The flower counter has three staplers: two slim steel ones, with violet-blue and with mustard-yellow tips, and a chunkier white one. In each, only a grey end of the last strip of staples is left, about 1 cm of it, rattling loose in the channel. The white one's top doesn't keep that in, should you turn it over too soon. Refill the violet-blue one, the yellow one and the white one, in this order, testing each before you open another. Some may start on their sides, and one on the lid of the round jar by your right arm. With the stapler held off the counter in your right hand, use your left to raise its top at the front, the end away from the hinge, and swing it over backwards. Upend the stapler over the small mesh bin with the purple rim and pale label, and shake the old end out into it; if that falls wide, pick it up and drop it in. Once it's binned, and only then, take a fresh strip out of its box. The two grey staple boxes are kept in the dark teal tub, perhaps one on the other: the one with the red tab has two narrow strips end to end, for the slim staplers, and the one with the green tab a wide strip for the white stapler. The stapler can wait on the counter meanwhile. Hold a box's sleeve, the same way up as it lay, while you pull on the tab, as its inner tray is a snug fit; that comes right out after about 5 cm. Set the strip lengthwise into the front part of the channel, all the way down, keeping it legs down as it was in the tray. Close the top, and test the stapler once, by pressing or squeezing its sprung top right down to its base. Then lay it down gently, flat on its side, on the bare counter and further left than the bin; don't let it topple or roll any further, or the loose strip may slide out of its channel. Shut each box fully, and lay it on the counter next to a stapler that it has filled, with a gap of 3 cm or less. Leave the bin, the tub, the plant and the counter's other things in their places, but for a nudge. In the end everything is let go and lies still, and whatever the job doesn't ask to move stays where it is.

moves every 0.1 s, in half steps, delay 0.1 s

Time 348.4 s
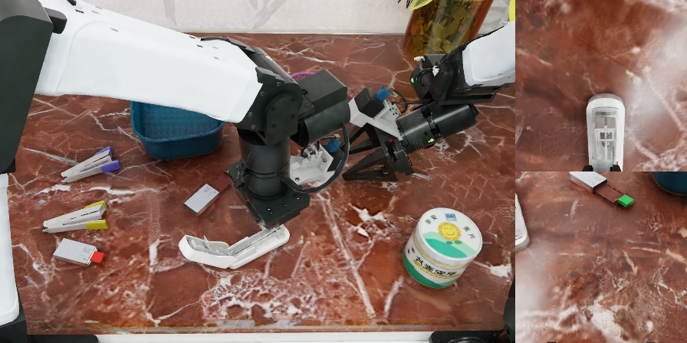C549 R535631371416552488487502599049 L507630341508600505551501414010

L499522496495498505500
L499522496495498505500
L499522496495498505500
L499522496495498505500
L500518498497498505500
L500508498
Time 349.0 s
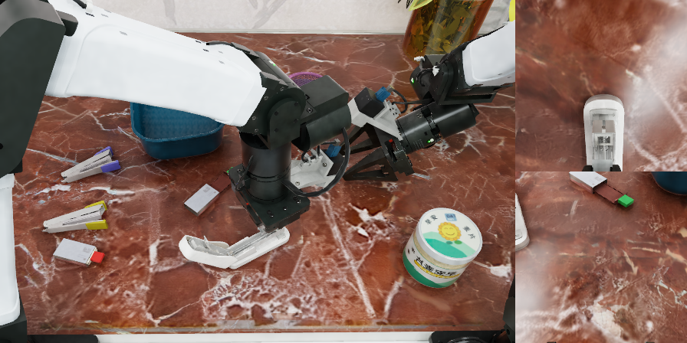C549 R535631371416552488487502599049 L506632341506600504551501414010

hold
hold
hold
hold
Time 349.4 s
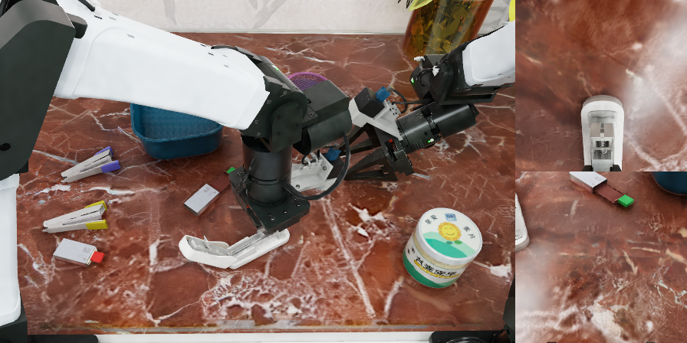C549 R535631371416552488487502599049 L506633341505600503552500414010

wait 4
L502500501
L503504503
L505506503
L505508503
L503508503
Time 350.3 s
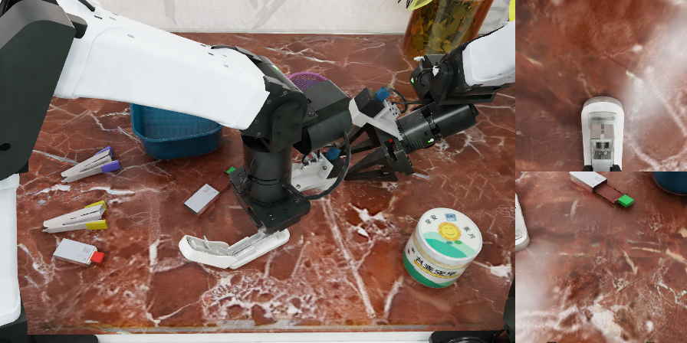C549 R535631371416552488487502599049 L506633341505600504552500414010

L502508501
L500506502
L500506502
L500506500
L500506500
L500504502
L500504502
L500504500498500500514
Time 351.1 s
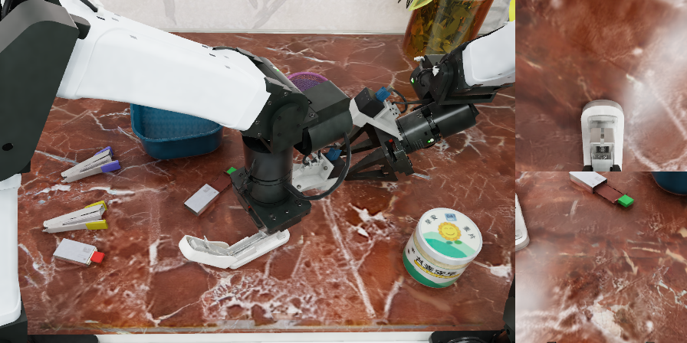C549 R535631371416552488487502599049 L507633341505600504552500414010

L500504500500500500506
hold
hold
L498496500
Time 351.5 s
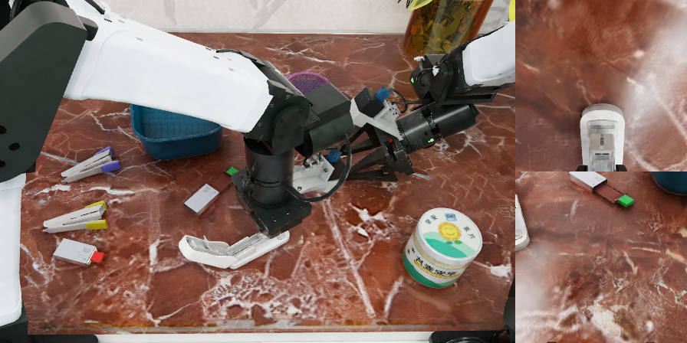C549 R535631371416552488487502599049 L507635341505600504552500414016

L498496500
L500496500
L498496500
hold
L498482499
L498466499
L495452497
L498438499
L500442500
L500454500
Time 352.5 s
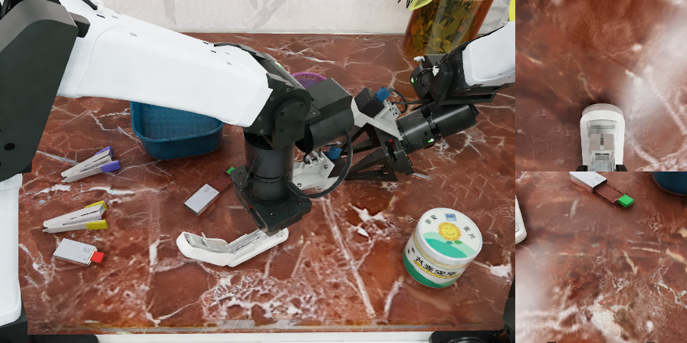C549 R535631371416552488487502599049 L507631341505600503552500414016

L498470499
L498478499
L500478500
L500478502
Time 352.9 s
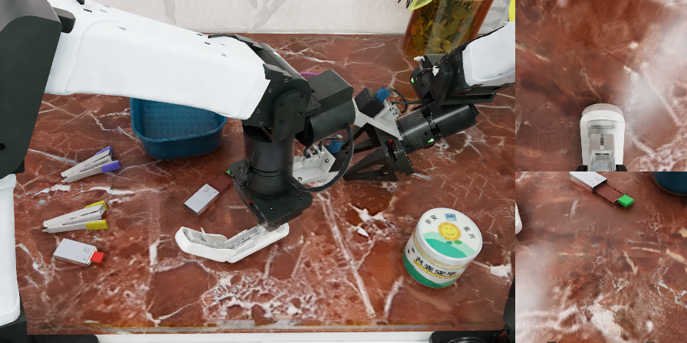C549 R535631371416552488487502599049 L506629341505600503552500414016

L502478501
L503482503
L502490501
hold
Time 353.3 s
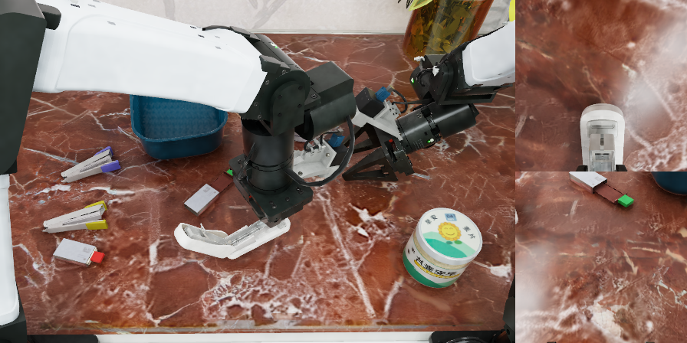C549 R535631371416552488487502599049 L507627341506600504552500414016

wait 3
L502518501
L502534501
L502544501
L500552500
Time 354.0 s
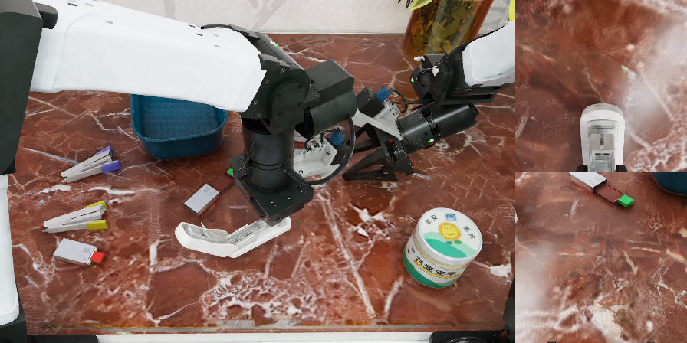C549 R535631371416552488487502599049 L507627341507600505552500415016

L498552499
L498550499497500505500
L495544497496500507500
L493538496496500507500
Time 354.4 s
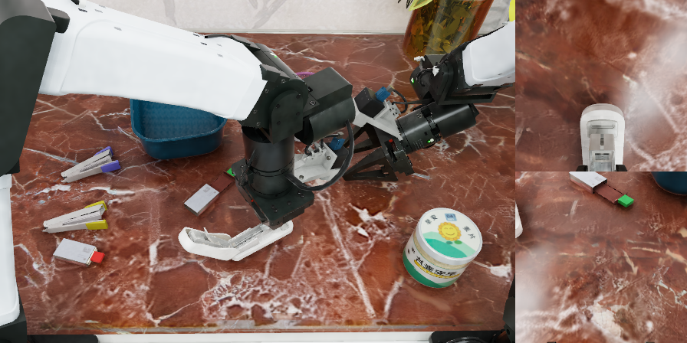C549 R535631371416552488487502599049 L508629342508600505552500415016

L493534496496500507500
L493532496497500505500
L493532496497500505500
L493532496497500505500
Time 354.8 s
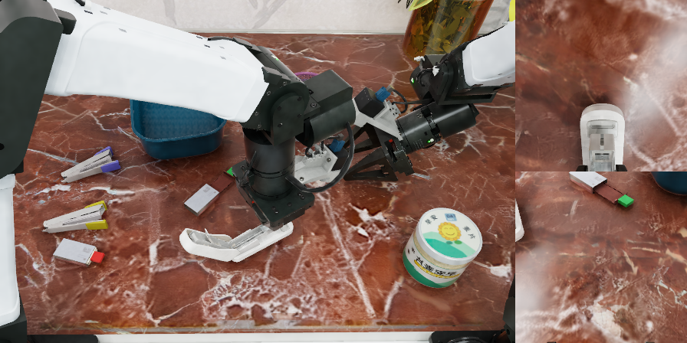C549 R535631371416552488487502599049 L508631342508600505552500415016

L492528494496500507511
L495518495497500505511
L498508499499500502507
hold
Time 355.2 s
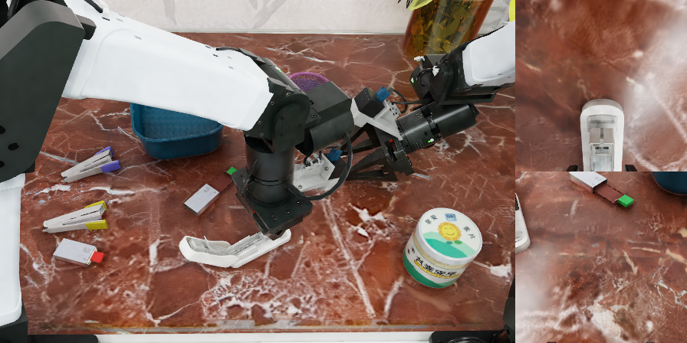C549 R535631371416552488487502599049 L507634341505600504552500414027

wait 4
L498486499
L495470497
L495456497
L498442499
L505442503
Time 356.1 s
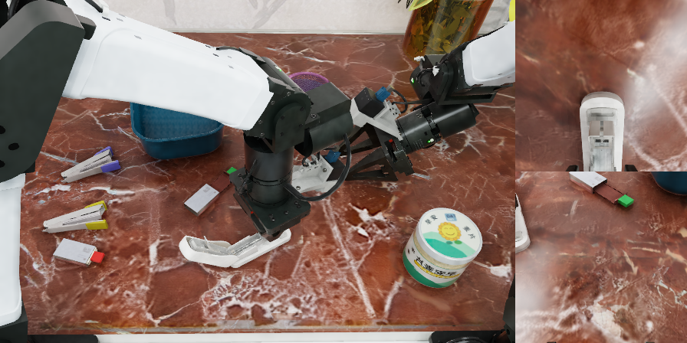C549 R535631371416552488487502599049 L506633340502600502552500414027

L507450504504500493500
L505458503504500493500
L505464503504500493500
L505466505504500493500
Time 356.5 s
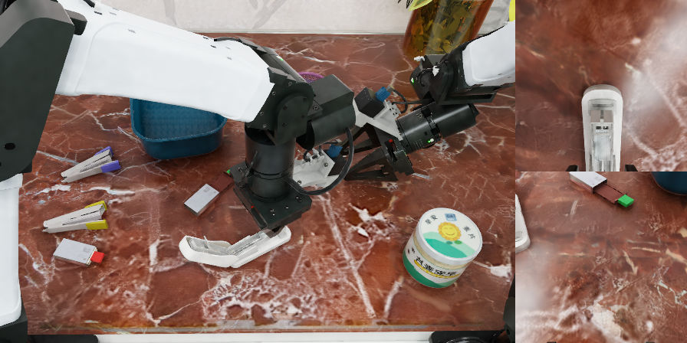C549 R535631371416552488487502599049 L506631340502600502552500414027

L505466505504500493500
L507470504502500493500
L507478502
L504492501
